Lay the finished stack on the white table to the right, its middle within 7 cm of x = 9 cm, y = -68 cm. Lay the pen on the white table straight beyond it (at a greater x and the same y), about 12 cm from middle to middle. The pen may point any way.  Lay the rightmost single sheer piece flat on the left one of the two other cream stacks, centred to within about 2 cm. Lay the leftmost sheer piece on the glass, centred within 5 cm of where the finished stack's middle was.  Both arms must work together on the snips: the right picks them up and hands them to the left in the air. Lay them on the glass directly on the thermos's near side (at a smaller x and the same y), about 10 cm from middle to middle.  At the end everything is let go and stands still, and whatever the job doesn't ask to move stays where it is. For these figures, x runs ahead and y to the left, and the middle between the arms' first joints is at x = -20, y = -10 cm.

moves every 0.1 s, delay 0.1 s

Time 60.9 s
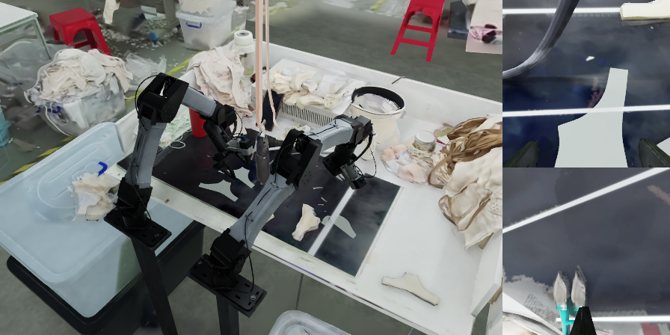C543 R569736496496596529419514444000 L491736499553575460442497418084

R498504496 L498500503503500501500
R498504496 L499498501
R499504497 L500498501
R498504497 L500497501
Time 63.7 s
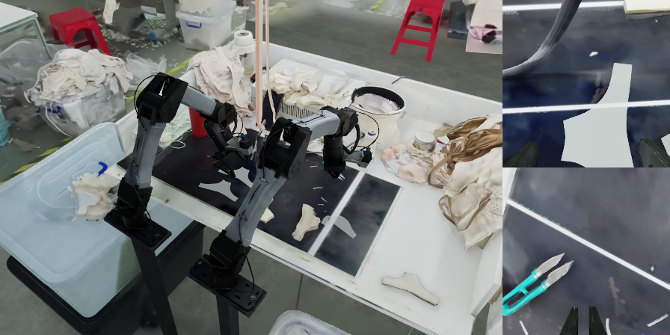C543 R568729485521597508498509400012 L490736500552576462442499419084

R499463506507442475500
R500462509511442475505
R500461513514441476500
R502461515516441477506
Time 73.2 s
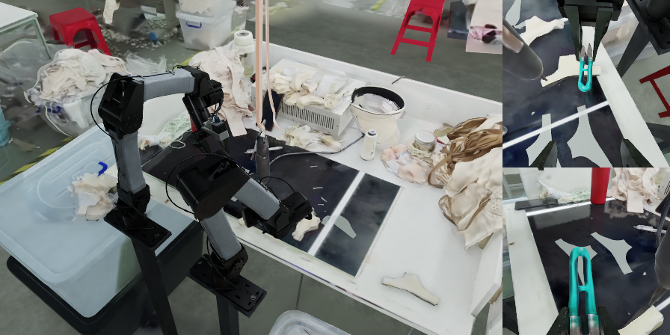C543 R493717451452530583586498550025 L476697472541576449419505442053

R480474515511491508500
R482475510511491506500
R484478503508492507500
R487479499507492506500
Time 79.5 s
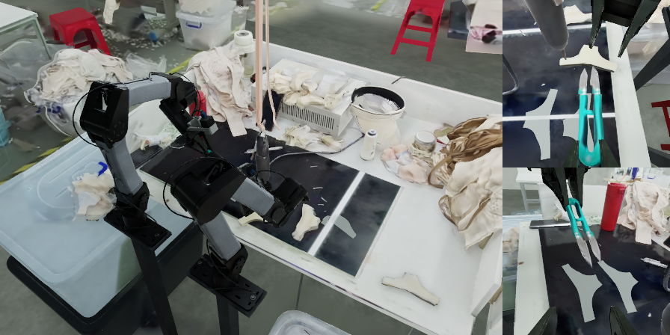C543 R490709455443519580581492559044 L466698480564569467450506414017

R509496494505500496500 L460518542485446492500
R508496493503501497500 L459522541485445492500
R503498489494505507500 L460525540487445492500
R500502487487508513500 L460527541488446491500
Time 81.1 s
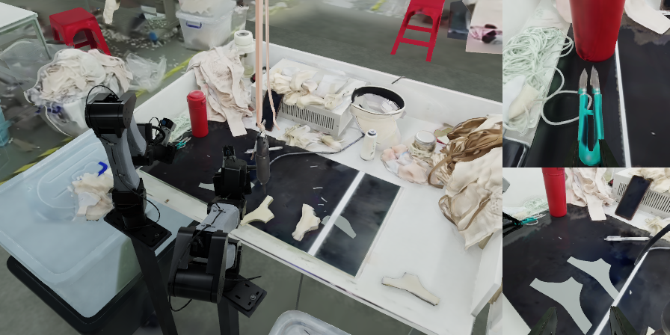C543 R483707465495539592600495508044 L430732525539552576589500454017

R516499541503552509500 L497507507498496502500
R513495552505553510500 L497503509500496502500
R523497564505555511495 L497501509500496502500
R533495572507556512495 L496501509500497502500
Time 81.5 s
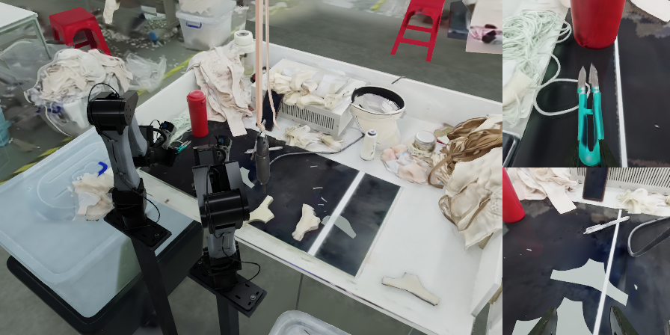C543 R480712481529547583594500467043 L431735525539555574589499454016

R542497573507554512500 L496500509501497502500
R545498572509550512500 L496500509501497502500
R550501566510547512500 L496500507500497501526
R550504562511543511500 L497499506501498501526
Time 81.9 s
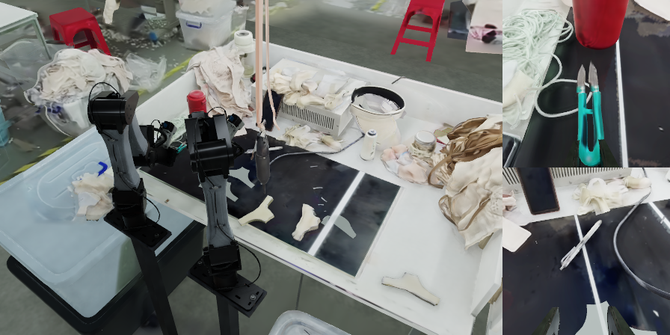C543 R489715507560556557567504426040 L430736526537555574590499455022

R546509554510537509500 L498498504501499500514
R542513548509533507500
R535519536505526504500
R529524527502521502500
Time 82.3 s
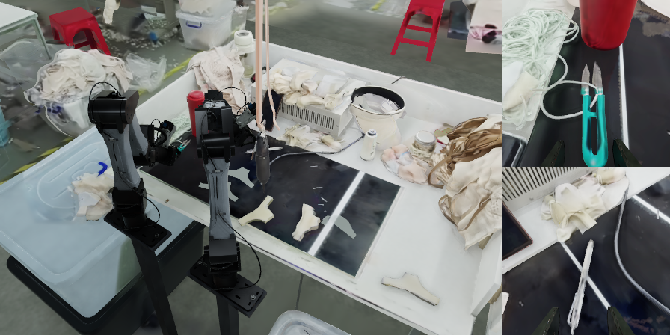C543 R502719525571563533536508407040 L429736527536556575590500457041

R522522515500515500500
R517519509500511498500
R513511503500507498500
R511506502501505497500
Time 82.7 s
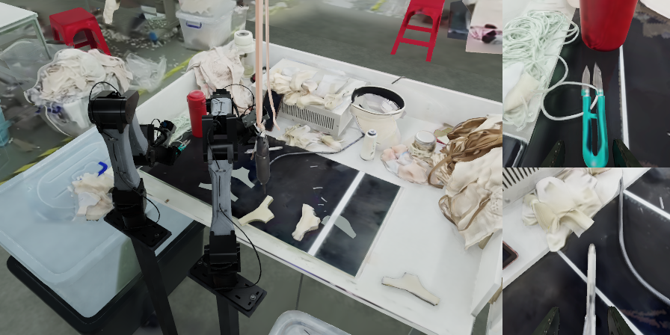C543 R506725530572566521523506403040 L429735527536555575590500457041

R511504500501504497500
R511505499500503497500
R511507498499503496500
R511507498499503496500
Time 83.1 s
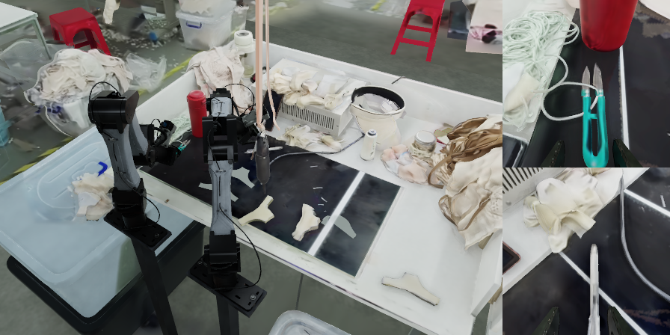C543 R507725530573565521521508403040 L429735527536555575590500457041

R509506499499502497500
R506502499
R502499501
R501498501
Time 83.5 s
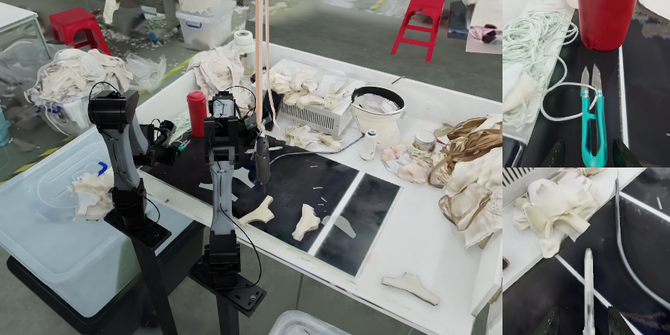C543 R509727530575564518520505402040 L430735527536555575590500456041

R500498501
hold
hold
hold
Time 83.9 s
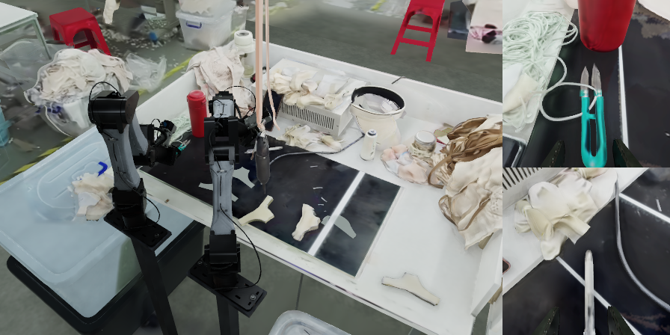C543 R509726530575563519519506402040 L430735527536555575590500456041

R498509502499500500500 L500490503503500500500
R497519504497500500500 L501479506507500500500
R497528501495500500500 L501464509512500500500
R497534495492500500500 L500454510515501500500
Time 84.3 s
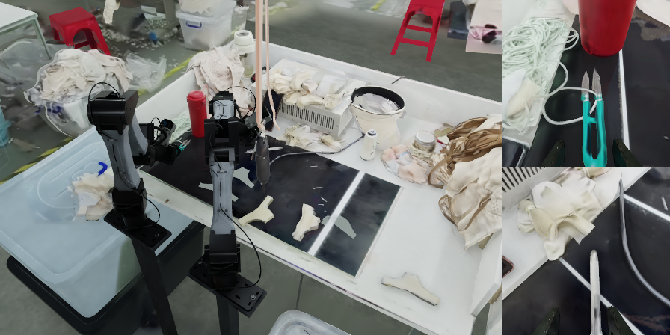C543 R509729531575563519519506402040 L430732528537552577590501456041

R497526493493500500500 L497449502514501500500
R497516496496500500500 L495449494511501500500
R497508498 L492456485506500501500
R497506498 L489466479502500501500
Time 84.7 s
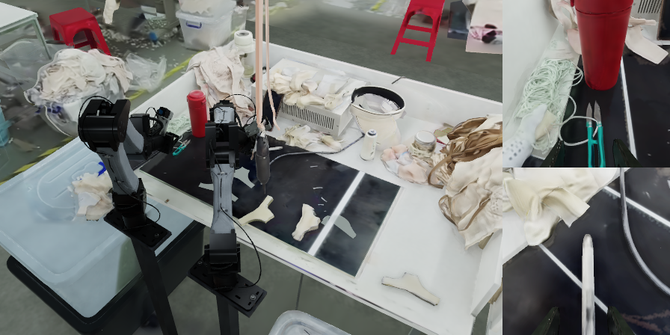C543 R509736530575564515519500402040 L429717528538542582590505456041

R497506497 L490478481500500501500
R497506497 L492485485500500501500
R497506497498500500495 L496493492
R498507497498500500495 L498494497
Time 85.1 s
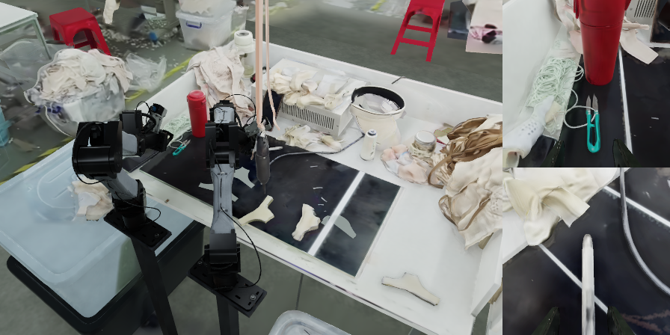C543 R509736530575564515519500402039 L427711521537544582590504457041

R498506497498500500492 L498496500
R498506497498500500492 L498497500
R499505497498500500492 L498497500
R499504498498500500492 L498497500
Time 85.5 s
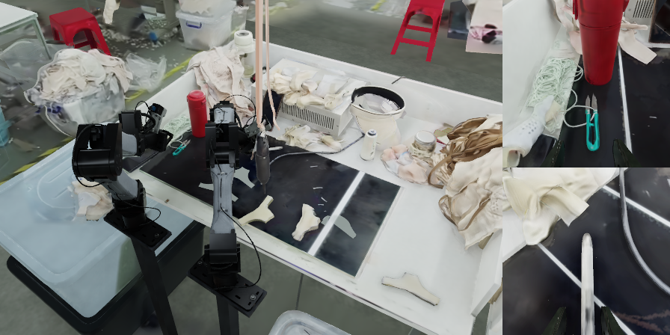C543 R509737530575564514519500402028 L427711521537544582590504457041

R499504498498500500492 L498497500
R499504499499500501492 L499497500
R498504500499500501492
R498504500499500502492
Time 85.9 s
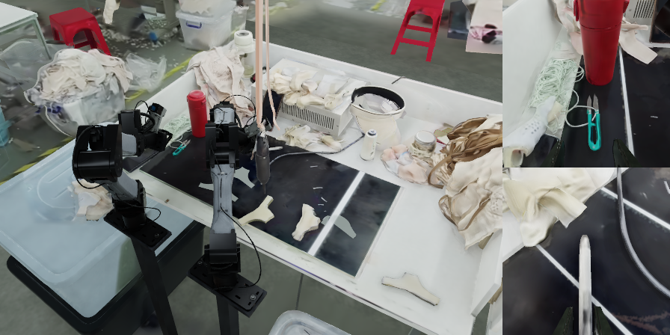C543 R510737529576563514518499402017 L426710521537544582590505457041

R498504500499500502493
R498504500500499502495
R497489502503499502495
R496475502505499503495
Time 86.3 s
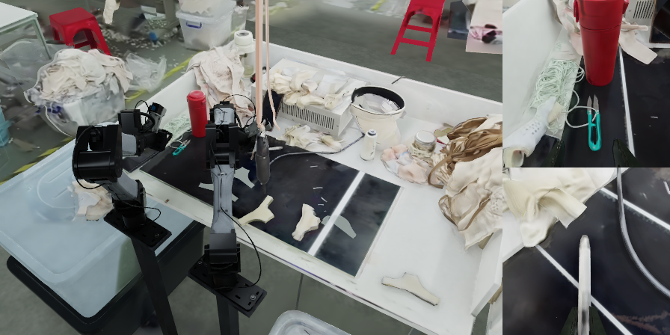C543 R510737530576563513518499402010 L426710521537544582590505457041

R490462499507498504495
R484450498510497505506
R469445486512495507500
R458441476514493507500
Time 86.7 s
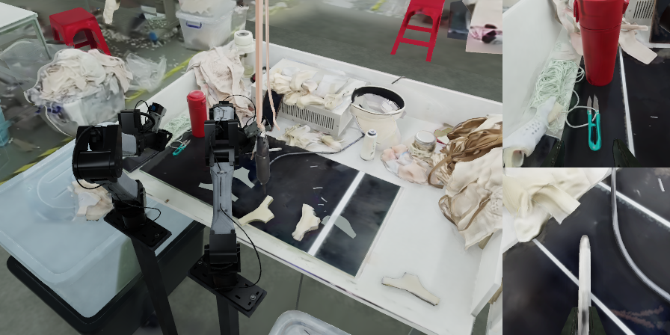C543 R508735526574566514519499402010 L426710521537544582590505457041

R448445460514492507500
R446452451514491508500
R448463443512492508500
R452471440510493508500
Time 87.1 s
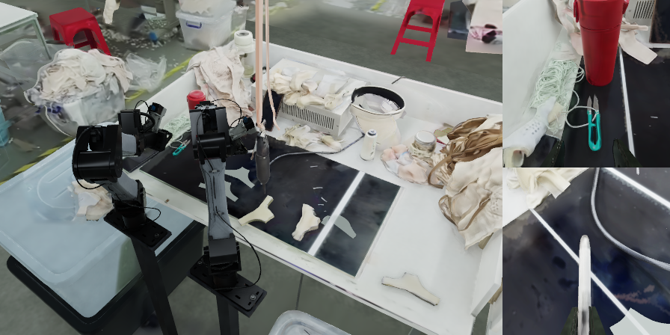C543 R491726511566570526529508405010 L426710521537544582590505457041

R458476436510495508500
R463478434510497508500
R474479431511502507500
R483481430511505507500
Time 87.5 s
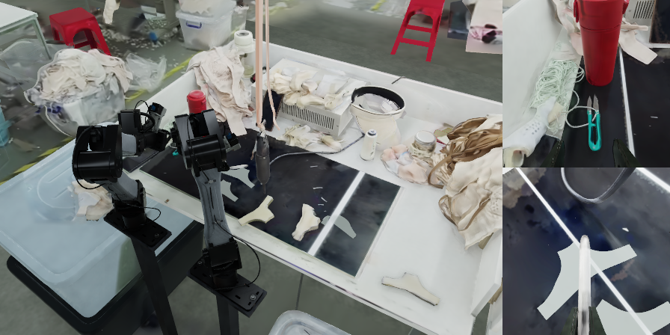C543 R477724487559574532536512407010 L426710521537544582590505457041

R501483427508509504500
R514485427506511503500
R532485432503511499500
R544486437499509497500
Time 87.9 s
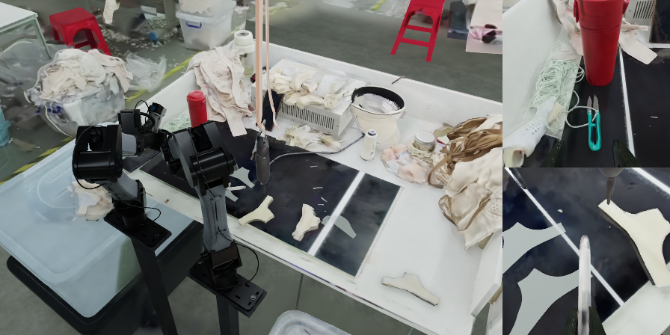C543 R478722461560575527530510405010 L426710521537544582590505457041

R556488449498508496500
R564491458498508497500
R568494464497506497500
R569495469496504498500
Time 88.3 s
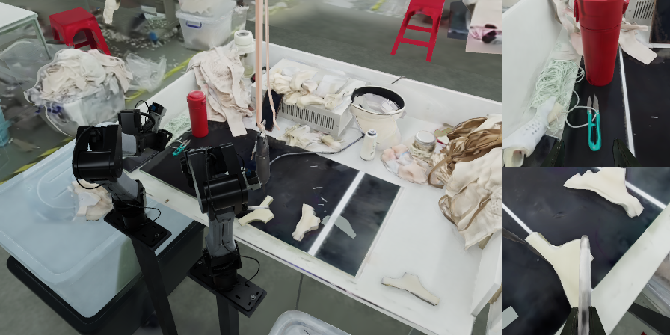C543 R497720442564575514516505401010 L426710521537544582590505457041

R571495474496504497500
R572495478496504497500
R577492482496505495500
R580489484497506494500
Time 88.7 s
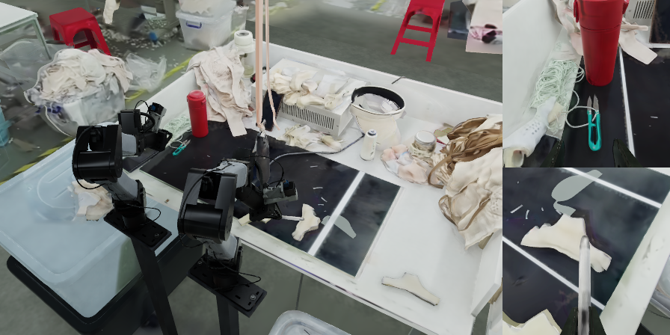C543 R522720434567574505498509400010 L426710521537544582590505457041

R582489483496508493500
R582488484495509493500
R585483488497511492500
R588480488498512491500
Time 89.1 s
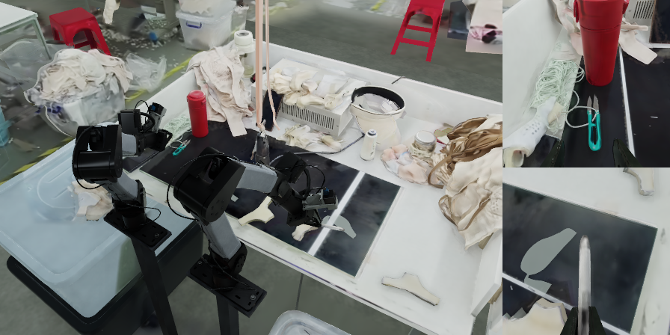C543 R550721428570571492481508402010 L426710521537544582590505457041

R587481487499513490500
R587481487499514490500
R585482487498515491500
R586482485498515490500
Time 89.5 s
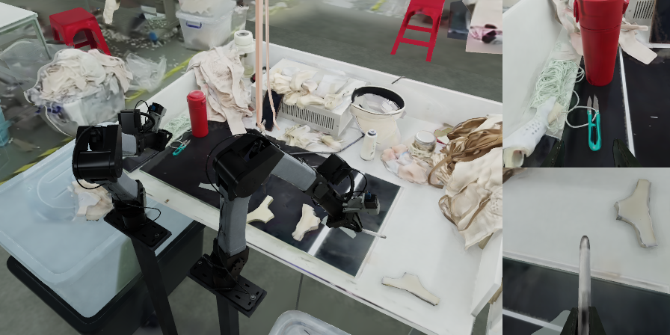C543 R578722424570568479465507407010 L426710521537544582590505457041

R585483484498516490500
R584485482497516490500
R578492484497514492500
R571498485496513494500
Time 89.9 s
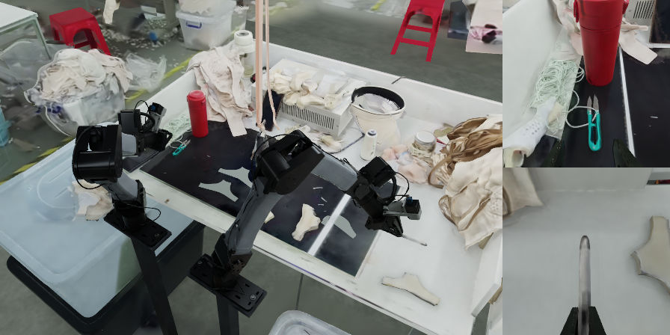C543 R605724420569565467452507413010 L426710521537544582590505457041

R550508488496510497500
R533514491496507498500
R514514492496505500500
R505511491496503501500
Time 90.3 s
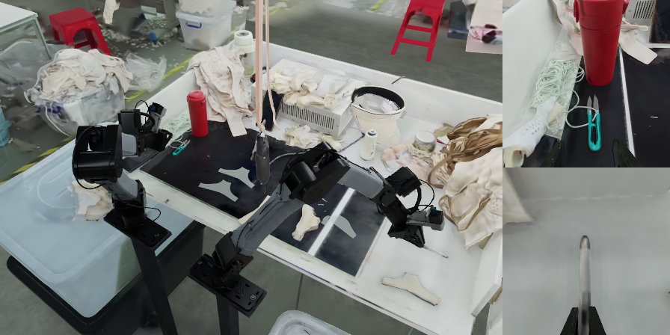C543 R619735419564566460446501416010 L426710521537544582590505457041

R503501491497503499500
R504496493498503498500
R505496493499502498500
R505496494499502498500
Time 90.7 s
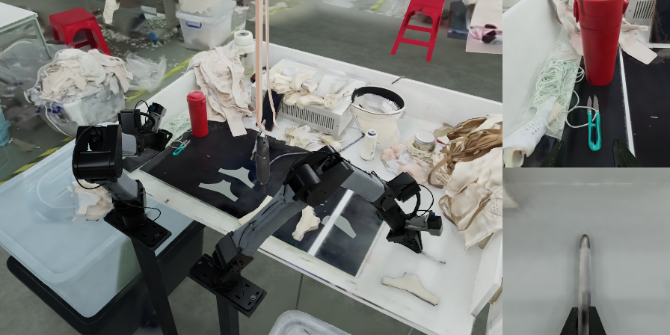C543 R619739418562566457445498417010 L426710521537544582590505457041

R504495495
R504495495500502498500
R504495495
R504495495
R504495495
R504495496
R503495498
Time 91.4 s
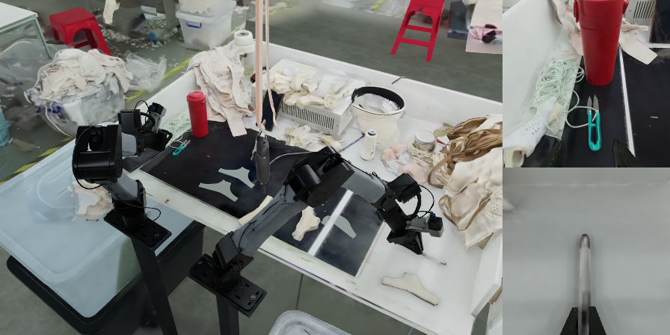C543 R619739417561566457444498417010 L426710521537544582590505457041

R502495500
R502495501
R502495501
R502495501
R502495501
R501496500
R501497500
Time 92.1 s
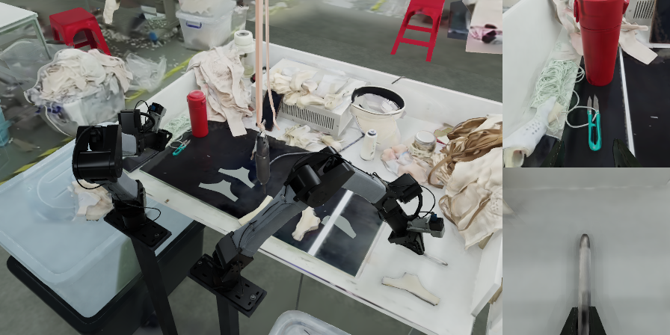C543 R620738416561566456443498418010 L426710521537544582590505457041

R500497500
R500497500
R500497500
R500498500
R500498501
R500498501
R500498501
hold
R500498501
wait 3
R500498500500500499529
R500498500500500499529
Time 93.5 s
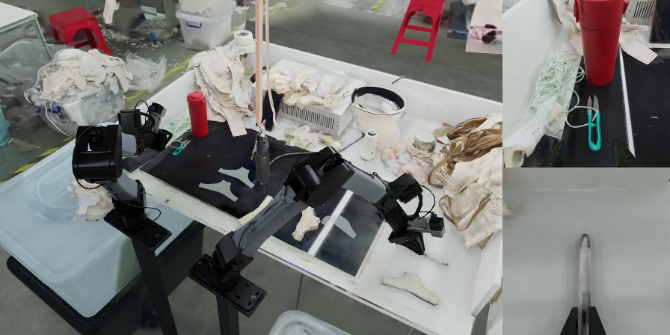C543 R620738416562565456443498418016 L426710521537544582590505457041

R499499500500500500515
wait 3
R502486502502500497500
R504473504504500494500
R507454511512502490500
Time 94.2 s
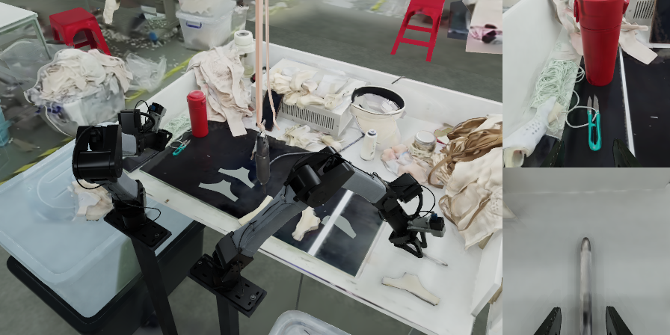C543 R621737416562565456443499418038 L426710521537544582590505457041

R509441518519504486500
R489448527526506496500
R470460535531507507500
R445477541535509518508
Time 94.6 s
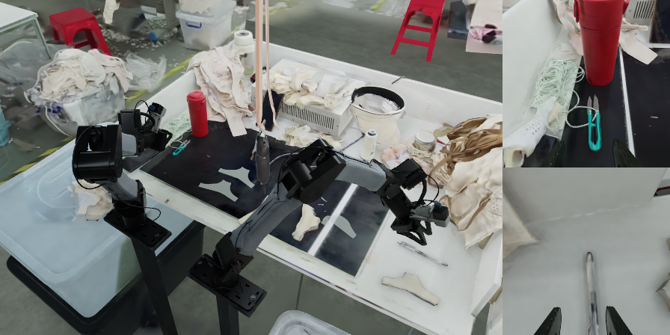C543 R618724418561568461438511423038 L426710521537544582590505457041

R430488544538511524508
R425498542538514526508
R425503540538515526500
R433513535533513524505
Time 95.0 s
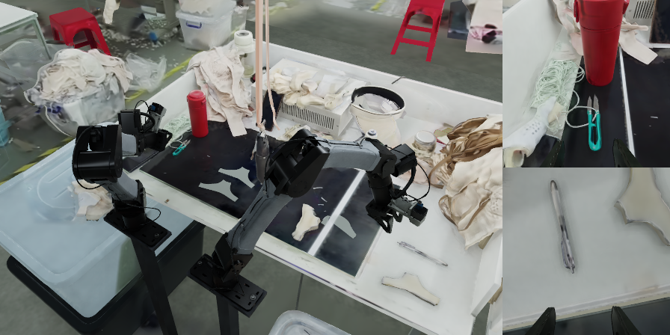C543 R595719426535591478425514435048 L426710521537544582590505457041

R439521530528510522500
R454524523520507517500
R465521517514504513500
R481510514510502507500
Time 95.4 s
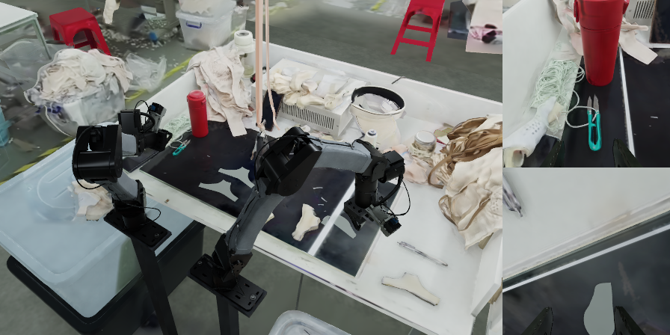C543 R578725431514599497416511448051 L426710521537544582590505457041

R489503511507500504500
R494499510505500502500
R495499508504499502500
R495499507504499502500
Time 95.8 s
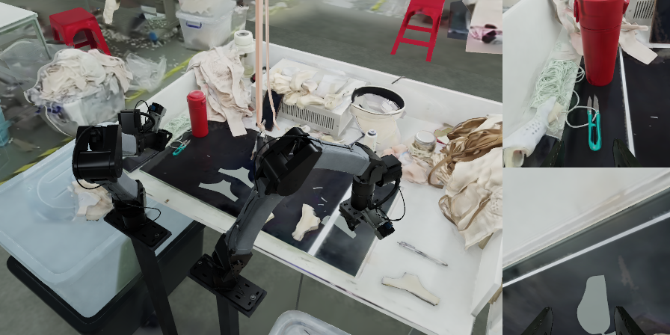C543 R576727432511599501414510450051 L426710521537544582590505457041

R495499507504499501500
R496499506503499501500
R497500504
R498501503
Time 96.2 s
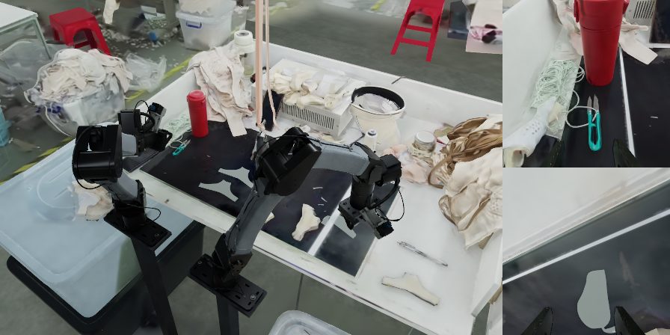C543 R575726433510599504414511450051 L426710521537544582590505457041

R499501502
hold
hold
hold
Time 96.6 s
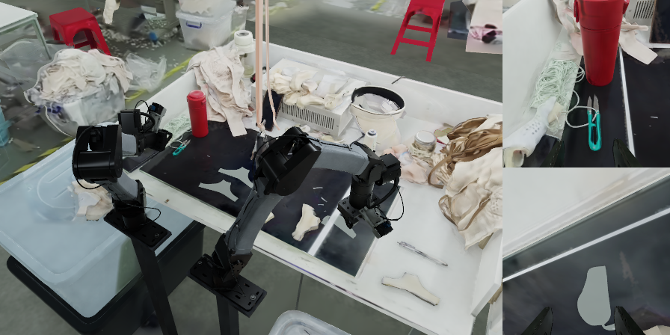C543 R575726434510599505414511449051 L426710521537544582590505457041

hold
R500512501498500503500
R500523503497500506500
R498530502496501508500
R496535499495501509500
R497527498496501507500
R499520498497500505500
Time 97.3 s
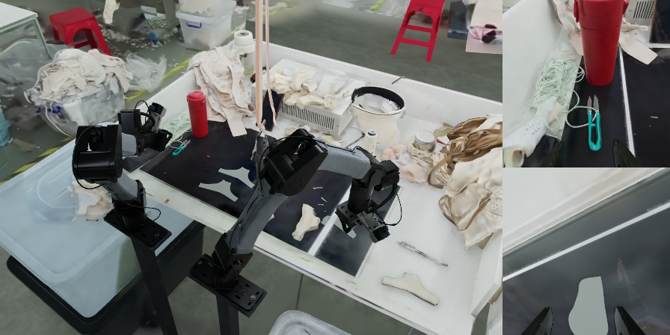C543 R573733434503600502414504449051 L426710521537544582590505457041

R500516499497500504500
R500516499498500504500
R500514499498500503500
R501511499498500503500
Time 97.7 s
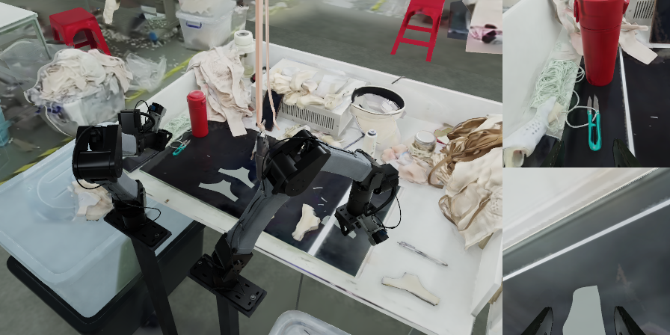C543 R572736434501600501414501449051 L426710521537544582590505457041

R501510499498500502495
R501511499498500502495
R501510499498500502492
R501510499498500502492
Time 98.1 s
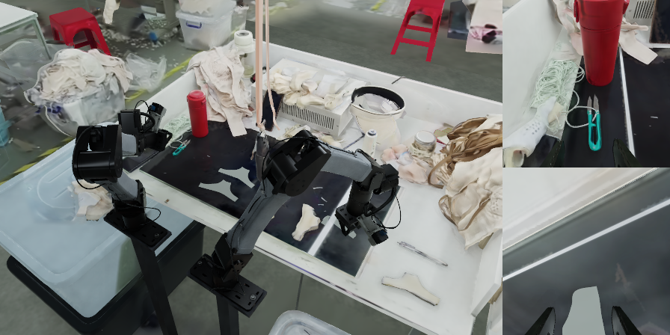C543 R572736434501600501414501449046 L426710521537544582590505457041

R502508500499500502492
R502504500499500501492
R500504499499500501492
R499504498499500501492
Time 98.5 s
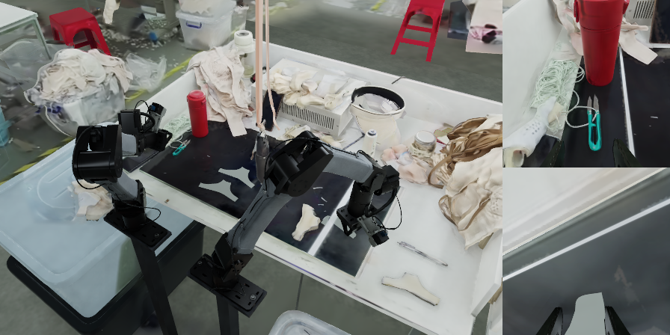C543 R573737434500600500414500449034 L426710521537544582590505457041

R498504498499500501492
R498504498499500501492
R498504498499500501492
R498504498499500501495
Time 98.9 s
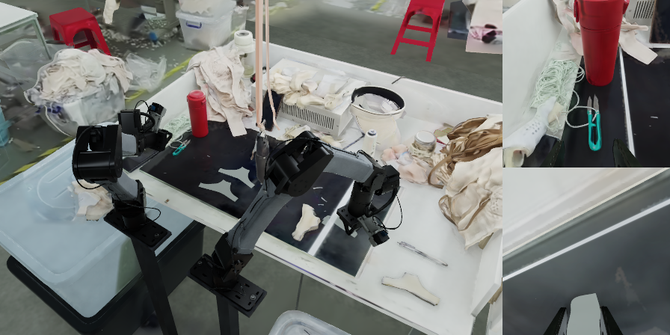C543 R573737435500600501414501449028 L426710521537544582590505457041

R498504498499500501495
R498504498499500501506
R500491500501500498500
R502478502502500495500
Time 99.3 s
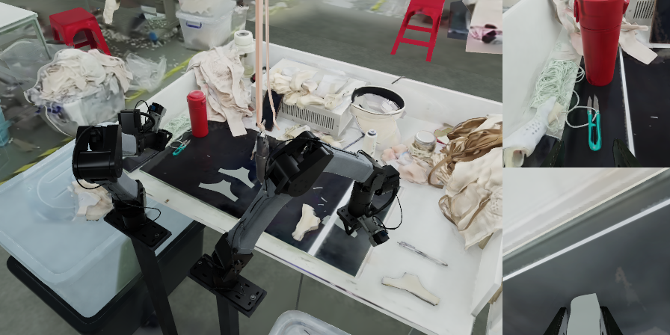C543 R573737435500600501414501449028 L426710521537544582590505457041

R497464505505498492500
R494450510507497489500
R473445514509494491500
R454445518509491493500
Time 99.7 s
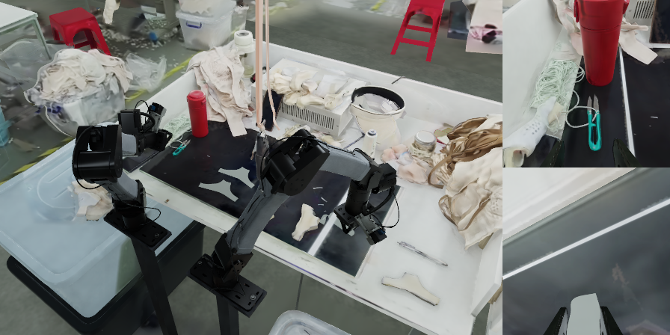C543 R570734435502600501415502448028 L426710521537544582590505457041

R435459518508489498500
R425470518508489501500
R422482515507489504500
R423487514507490505500
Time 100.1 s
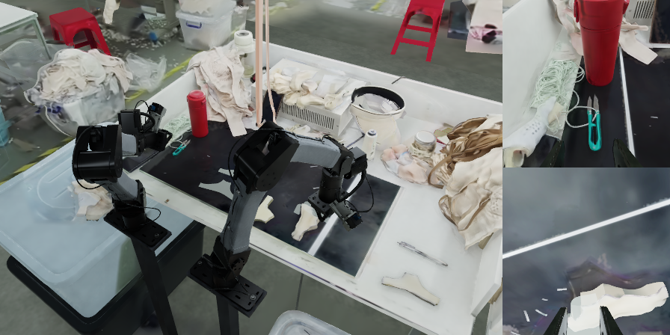C543 R549726439501600504422503437028 L426710521537544582590505457041

R431493513506490504500
R437497511505491504500
R454497510505493502500
R469495509506495501500
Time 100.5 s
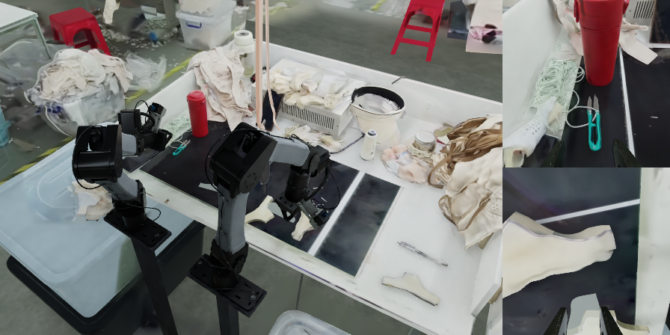C543 R525729441492600501432495427028 L426710521537544582590505457041

R486491509507498499500
R494488509507500498500
R499486509508501497500
R500486509508501497500
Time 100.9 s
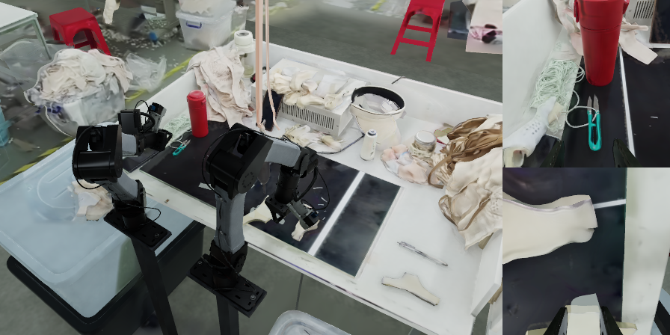C543 R519730441489599499435492425028 L426710521537544582590505457041

R500486508508501498500
R500486508508500498500
R500488507506500498500
R500493504504500499500
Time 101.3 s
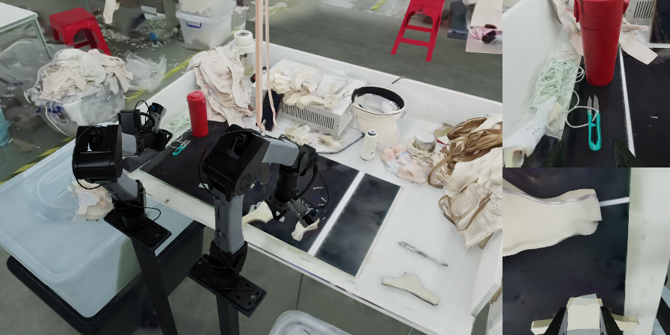C543 R519728442491600503434497425028 L426710521537544582590505457041

R500497502
hold
hold
hold
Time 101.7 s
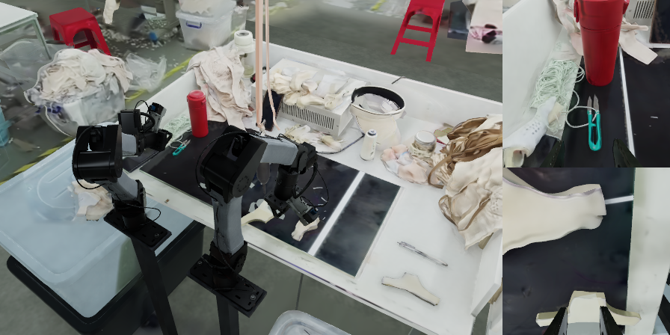C543 R519727443492599506434499425028 L426710521537544582590505457041

hold
R495507504500501500500
R489514508
R485517508
R486517506
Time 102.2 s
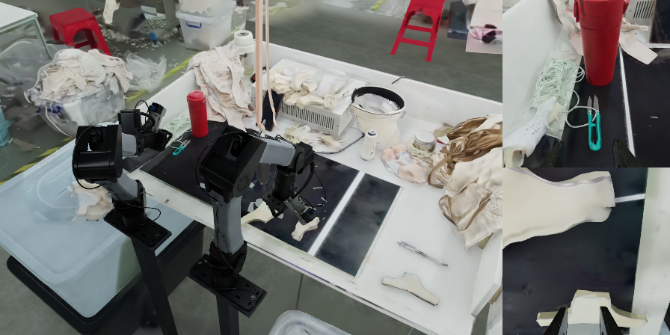C543 R518729445493599508435501424028 L426710521537544582590505457041

R491516503497501502500
R494515500497501502500
R496513498496501502500
R497509497497501502500
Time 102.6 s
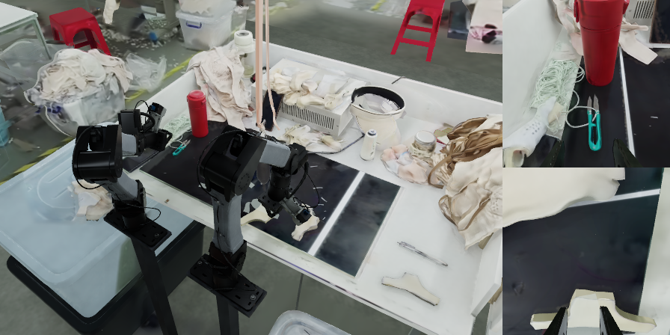C543 R515732447493599509434502425028 L426710521537544582590505457041

R498508497497500502500
R498507497497500501500
R498507497497500501500
R498507497497500502500
